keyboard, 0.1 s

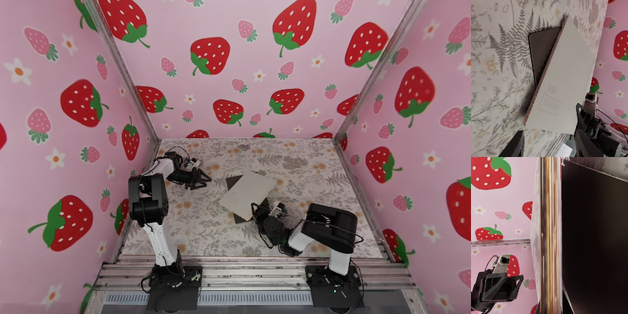R 80 826 381, -42 27 87, 19 96 -20, 9. L -145 781 484, 83 55 9, 55 -83 6, 47. Camera 887, -1 77 63, 100 1 0

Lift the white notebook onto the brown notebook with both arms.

R> a1 x9 L> a1 r1 q1
